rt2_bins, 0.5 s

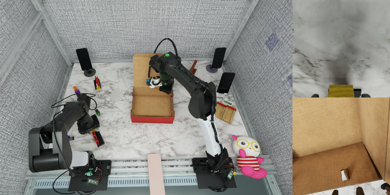R 377 -107 121, 3 -21 -98, 96 -28 9, 16. L 191 318 30, -1 -1 -100, 48 -88 0, 43. Camera -144 30 856, 55 -1 -84, -2 -100 0

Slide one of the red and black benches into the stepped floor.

0 128 128 128 128 128 128 215 128 128 128 128 128 128 163
